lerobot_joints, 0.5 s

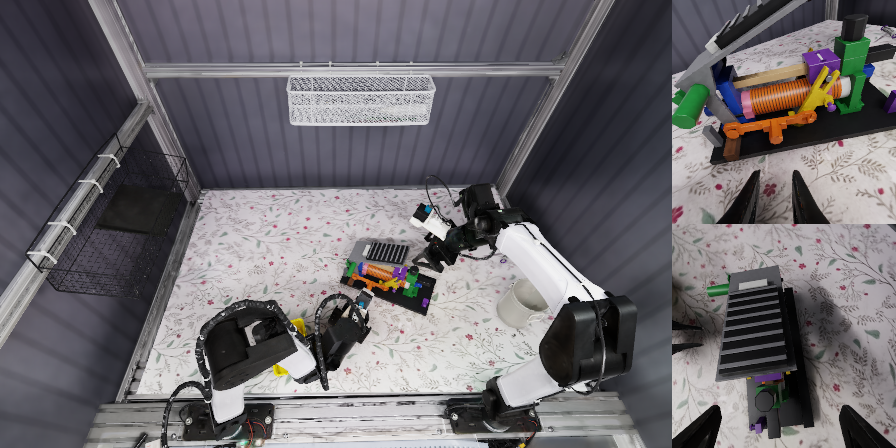R joints 7 89 76 -52 -30 -43, 346 -173 186, 29 55 -79, 84 -54 -6, 88. L joints -64 105 27 57 -34 -2, 258 -14 65, 84 -45 -30, -52 -84 -17, 25. Camera -123 62 872, 63 -1 -78, -2 -100 0
{"right_j1.pos": 7.0, "right_j2.pos": 88.8, "right_j3.pos": 75.6, "right_j4.pos": -52.4, "right_j5.pos": -30.1, "right_j6.pos": -42.8, "right_grip.pos": 92, "left_j1.pos": -64.0, "left_j2.pos": 105.2, "left_j3.pos": 27.2, "left_j4.pos": 57.0, "left_j5.pos": -33.7, "left_j6.pos": -1.9, "left_grip.pos": 26}

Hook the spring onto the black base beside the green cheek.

{"right_j1.pos": 0.5, "right_j2.pos": 89.4, "right_j3.pos": 76.7, "right_j4.pos": -53.9, "right_j5.pos": -22.4, "right_j6.pos": -31.4, "right_grip.pos": 92, "left_j1.pos": -57.9, "left_j2.pos": 70.4, "left_j3.pos": 26.2, "left_j4.pos": 5.6, "left_j5.pos": -13.2, "left_j6.pos": -4.3, "left_grip.pos": 25}
